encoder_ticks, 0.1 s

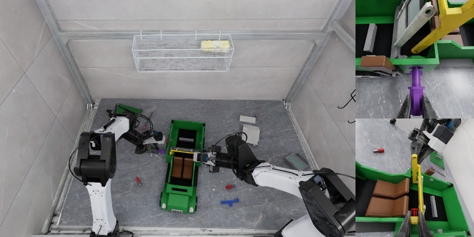R joints 32 89 40 20 -30 -50, 304 -12 143, 37 82 -42, 85 -12 51, 11. L joints -4 120 87 -59 43 95, 373 164 76, -9 -69 -72, -99 14 -1, 16. Camera -111 65 899, 63 0 -78, 0 -100 0
2417,3060,2504,2275,1707,1474,11,1999,3415,3033,1377,2538,3130,16

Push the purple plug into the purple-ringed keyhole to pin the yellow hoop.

2417,3060,2504,2275,1707,1474,0,1995,3414,3030,1385,2539,3123,0
